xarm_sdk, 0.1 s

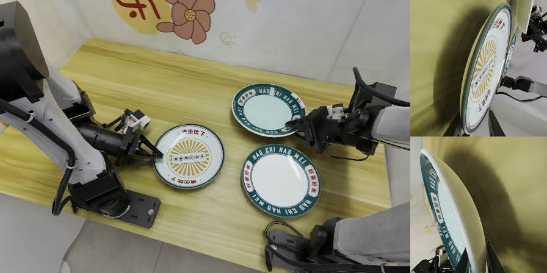R 301 -149 39, 37 65 -66, -42 -52 -75, 18. L 124 174 32, 11 -89 -45, 16 -43 89, 29. Camera -79 -13 551, 49 14 -86, 26 -97 0
right.set_servo_cartesian([301.3, -149.4, 38.9, -131.4, 4.8, -33.6])
right.set_gripper_position(166)
left.set_servo_cartesian([124.4, 174.3, 32.3, 116.8, 5.2, 9.7])
left.set_gripper_position(273)

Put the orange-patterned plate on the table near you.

right.set_gripper_position(0)
left.set_servo_cartesian([138.2, 203.6, 42.7, 123.8, 0.3, 9.4])
left.set_gripper_position(279)
